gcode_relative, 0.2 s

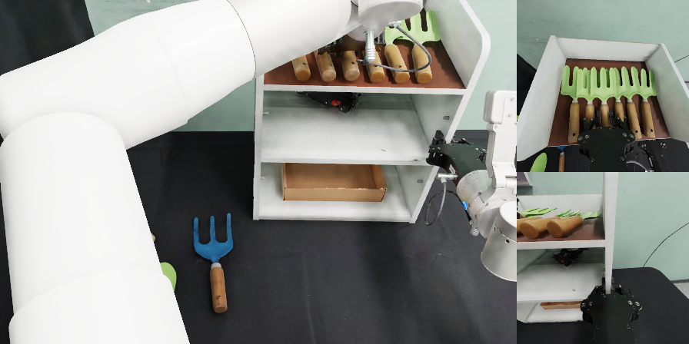R 553 -149 216, 98 -5 -21, -5 -100 0, 11. L 606 28 352, 69 -9 -72, -4 -100 9, 21. Camera 0 197 719, 69 -5 -72, -4 -100 3

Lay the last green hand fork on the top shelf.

T1 G91 G1 X0.0 Y0.0 Z0.0 A0.0 B0.0 C0.0 S0.0
T2 G91 G1 X0.4 Y-0.1 Z-0.5 A-0.1 B0.2 C0.1 S0.0
